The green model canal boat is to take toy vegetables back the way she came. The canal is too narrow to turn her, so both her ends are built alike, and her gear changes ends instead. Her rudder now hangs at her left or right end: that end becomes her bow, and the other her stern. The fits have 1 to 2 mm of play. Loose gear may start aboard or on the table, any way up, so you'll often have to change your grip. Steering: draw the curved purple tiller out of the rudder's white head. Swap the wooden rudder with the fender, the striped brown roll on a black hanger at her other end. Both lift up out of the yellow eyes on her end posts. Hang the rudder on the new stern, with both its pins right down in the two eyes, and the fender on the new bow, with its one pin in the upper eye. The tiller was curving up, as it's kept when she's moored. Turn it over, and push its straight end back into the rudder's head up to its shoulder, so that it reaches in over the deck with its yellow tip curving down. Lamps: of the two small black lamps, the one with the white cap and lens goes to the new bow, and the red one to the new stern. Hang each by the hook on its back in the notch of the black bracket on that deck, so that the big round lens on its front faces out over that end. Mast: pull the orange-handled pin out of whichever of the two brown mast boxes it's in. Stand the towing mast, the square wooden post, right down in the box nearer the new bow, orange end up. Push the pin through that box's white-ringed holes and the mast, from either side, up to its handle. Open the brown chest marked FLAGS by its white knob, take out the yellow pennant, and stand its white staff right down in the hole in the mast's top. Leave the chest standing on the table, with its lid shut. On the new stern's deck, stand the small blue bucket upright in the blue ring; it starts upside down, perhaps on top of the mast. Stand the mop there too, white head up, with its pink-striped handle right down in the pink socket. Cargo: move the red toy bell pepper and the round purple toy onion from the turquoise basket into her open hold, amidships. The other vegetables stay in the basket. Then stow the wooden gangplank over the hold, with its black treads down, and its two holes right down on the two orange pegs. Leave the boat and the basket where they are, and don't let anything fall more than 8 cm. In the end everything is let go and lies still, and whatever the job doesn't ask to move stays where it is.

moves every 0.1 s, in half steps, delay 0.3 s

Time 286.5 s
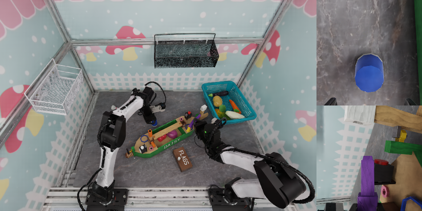C551 R553687373480530593526593476016 L491707386525597509535499406065

R489432536527530544490
R491448532524526540490
R493460529522524536490
R496472524520518528490
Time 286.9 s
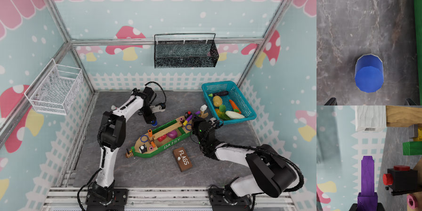C551 R551682379491521597503598480016 L491707386525596509535499406065

R499472521521512523490
R500468519519508519490
R501468517518506516490
R500468514516506513490
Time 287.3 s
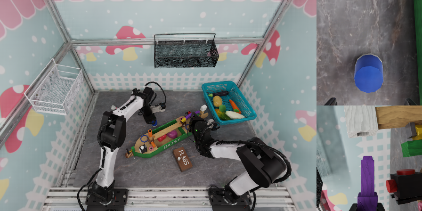C551 R551684381498518598492598482016 L491708386525597508535499406065

R503474514515506510490
R506478513513504509490
R507480514513504509490
R507478512512504508490
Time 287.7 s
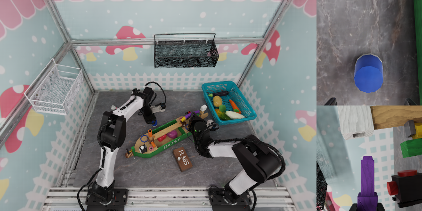C551 R551685382499515599487598485016 L491708386525597508535499406065

R502478508510502507490
R500478507511500505490
R500478507511500505490
R498478506509500504490
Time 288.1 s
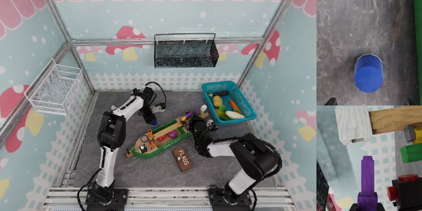C551 R552685383500514599486598486016 L491708386525597508535499406065

R497480505509500504490
R498484503508500503490
R498488503
R499492502
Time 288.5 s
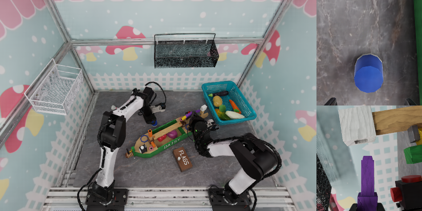C551 R552684384500512599485598489016 L491708386525597508535499406065

R499494502
hold
hold
hold
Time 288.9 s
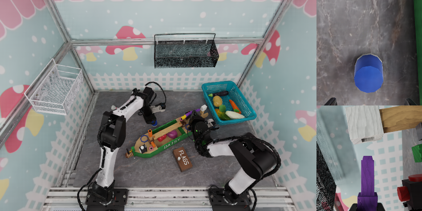C551 R552683384500509600483598491016 L491708386525597508535499406065

R503500502
R508500505
R512502508
R513504509
